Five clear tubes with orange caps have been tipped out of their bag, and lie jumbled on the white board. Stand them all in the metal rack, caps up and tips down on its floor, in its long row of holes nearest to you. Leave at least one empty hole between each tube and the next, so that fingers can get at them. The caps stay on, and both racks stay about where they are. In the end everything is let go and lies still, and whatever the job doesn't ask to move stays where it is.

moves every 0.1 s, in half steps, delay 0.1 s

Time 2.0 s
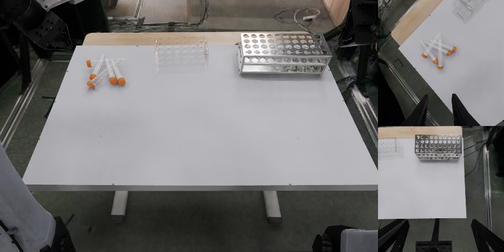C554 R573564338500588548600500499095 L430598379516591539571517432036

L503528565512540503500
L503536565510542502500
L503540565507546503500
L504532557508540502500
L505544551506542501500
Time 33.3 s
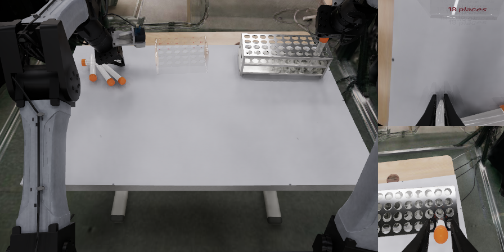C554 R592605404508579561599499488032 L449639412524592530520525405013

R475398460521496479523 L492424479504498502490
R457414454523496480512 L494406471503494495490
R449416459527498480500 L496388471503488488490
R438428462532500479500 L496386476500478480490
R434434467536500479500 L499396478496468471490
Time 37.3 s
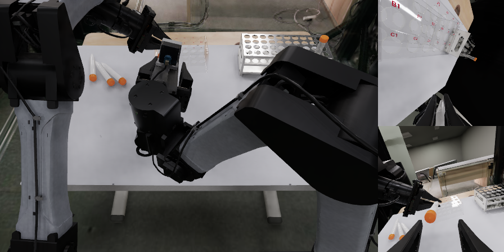C554 R493595361511499599597520489055 L492609390580560506554425537013

R497490521507498510500 L526466492488494488490
R497488516505500509500 L520476494490494489490
R499488513504502506500 L514482493493496492490
R499488506504502506500 L511488496496498494490
R500490504 L506492496497500497490
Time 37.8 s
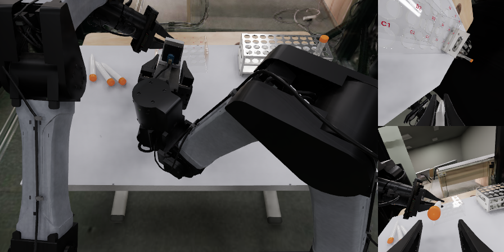C554 R493596363511498599597522490055 L494609390581558505550426545013

R501492503503502503500 L505496498
R501492503 L505500498496500498490
R501492503 L505500498
R501492503 L505500498
R501494503 L505500498
R501494503 L505500498
R501494503 L505500498
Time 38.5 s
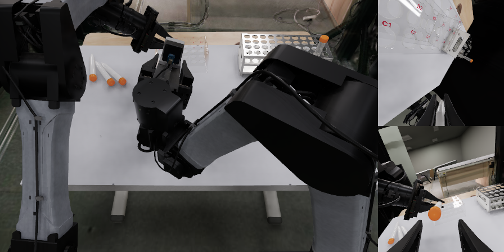C554 R493596363511497599597523490055 L494609390581558505550426545013

R501494503 L505500498
R501494503 L505498498
R501494503 L503498497
R501496503 L503498499
hold
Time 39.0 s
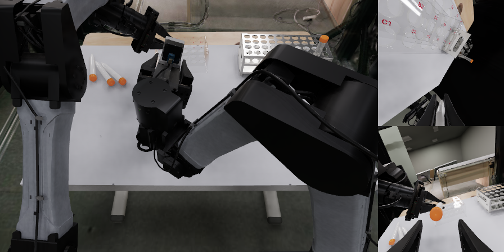C554 R493596363511497599597524490055 L494609389581558505550427546013

hold
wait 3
R496494514
R489490528499498502500
R491492538
R492500540
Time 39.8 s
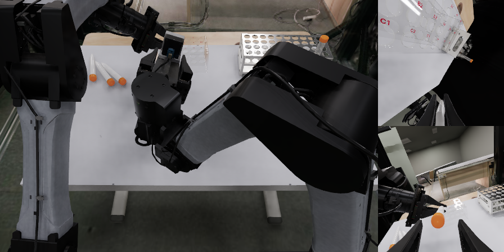C554 R493593366513496599596526489055 L494609389582558504550426546013

R494510532495494496500
R492514527496492494500
R494514513496494494500
R495514502496496494500
R493510497495498496460
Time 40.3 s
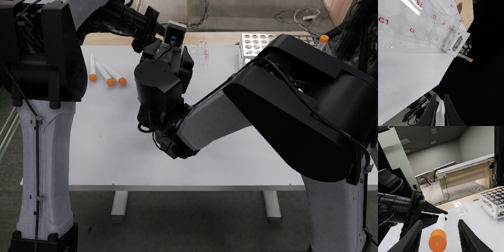C554 R494593372513496599596526489055 L495609389582557504549426546013

R493508497497498497460
R493508497497498497464
R495508496497498497481
R495508496497498497481
R495508497497498497481
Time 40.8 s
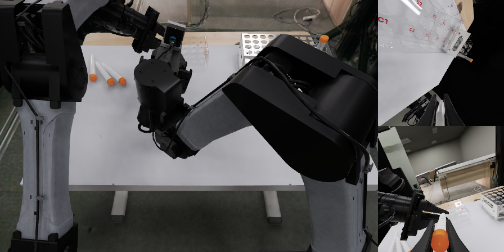C554 R493593372512496599596526489019 L495609389582557504549426546013

R495510496
R495508496
R495508496 L500500500500500500524
R495510496 L500500500500500500524
R495510496 L500500500500500500519
R495508496 L500500500
R495508496 L484488501501498498500
R495508496 L466476502
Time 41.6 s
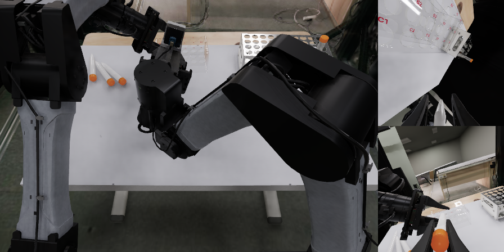C554 R493594372512496599596526489019 L495609389582557504549426546035

R511488496498496499490 L445470501504498502500
R527468495501496503490 L425470500506498507500
R549464499496496494490 L416472492516500518500
R564458501492496488490 L419472485523504531500
R574464506486494478490 L425482485530506540500
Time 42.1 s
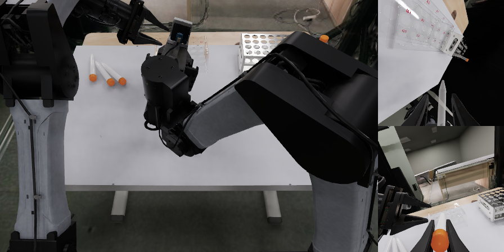C554 R498591373513497599596524488019 L485603390581559508550426544035

R577480509479494470490 L425476490538508546500
R557498505477492469490 L438470491535508538500
R553502509472490470490 L433476498535508538500
R554504512470488470490 L429488500532506539500
R559500512469490472490 L429496500530506540500
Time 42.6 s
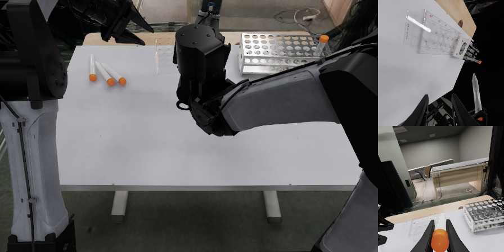C554 R514585377513505599599510486019 L475603389567573514567432530035

R567496511468492474490 L427494501531506543500
R565496512463490474490 L424486507533508544500
R559494512464488477490 L427484506531508543500
R563494512463488481490 L424484507530508545500
R565496508459488483490 L423488504529510547500
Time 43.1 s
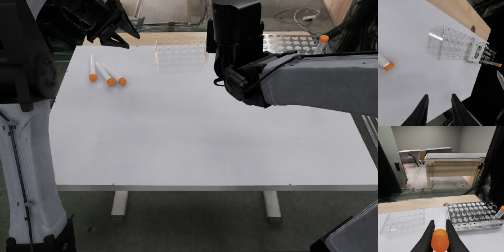C554 R529583382515521597599496485019 L467606389554582519579443521035

R559498505460488486490 L425486505528510544500
R561510506457490489490 L420486507529510547500
R558524507453488492490 L415486507527510550500
R545530503457490493490 L424482507525508545500
R548532505455490497490 L425482509525510547500
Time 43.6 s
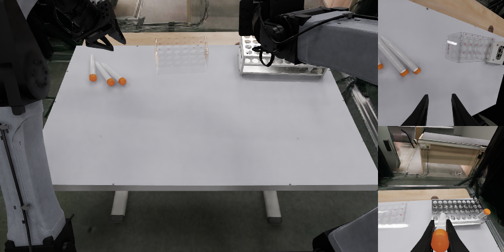C554 R545581388516540590598487488019 L457608389537590524591460511035

R551536504452490500490 L423486509523510546500
R557528505453490502490 L423486509523510546500
R565518503455492506490 L431490512520510547500
R562518500454492509490 L438492515520510547500
R556520497453492511490 L446492517521512545500
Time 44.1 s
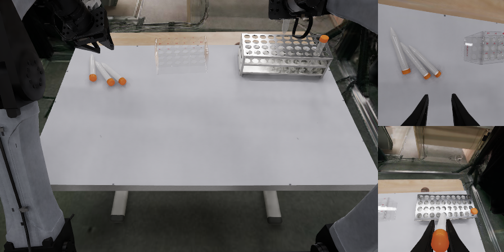C554 R560582394516560579599486491019 L448612390519594528598479502035

R557524500453492516490 L452502518517510543500
R554532497451492519490 L460504519514510542500
R545534494456492519490 L468500521514508537500
R528540491460494519490 L476514520511508529500
R511544485465492519490 L479528517504504524500
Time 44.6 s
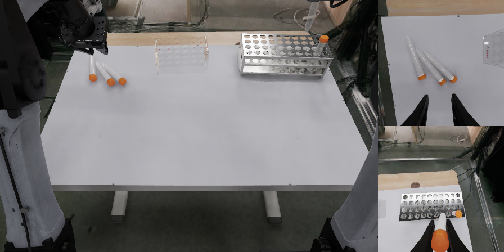C554 R576582401512575565599493490019 L443616392504595531600497495035

R500540487470492517490 L478534514502502519500
R497532488475494515490 L481534513501502516500
R496526489484494510490 L484526510503502512500
R494522493490494507490 L486516507502502510500
R494520495493494506490 L489508506503500508500
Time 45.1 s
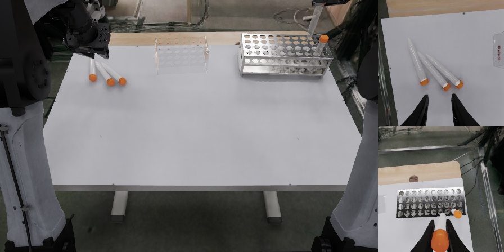C554 R580587403505583555600499492019 L442620394500595531600502494035

R494520499494496504490 L489504506503500508500
R495520502494496504490 L489504506503500508500
R496518498495498502490 L489504506503500508500
R494514493494498499490 L489504506503500508500
R493508490 L489504506503500508500
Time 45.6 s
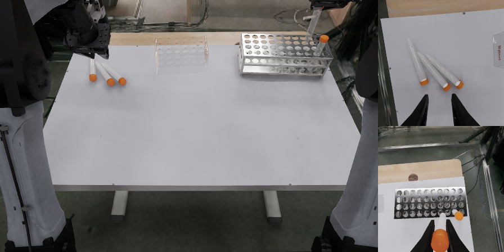C554 R580589404504584554600500492019 L442620394500595532600502494035

R493508490 L489504504503500508500
R493508490 L491506500
R493508490 L495504497
R493508490
R493508490
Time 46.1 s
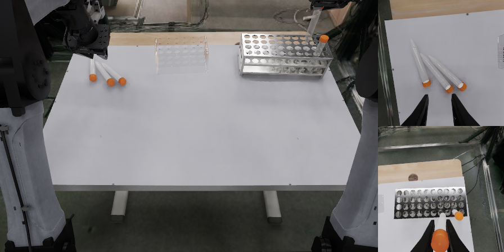C554 R580590404504584554600500492019 L441621395497595533600505494035

R493508490
R493508492
R494506493
R496506494
R496506494 L500496500
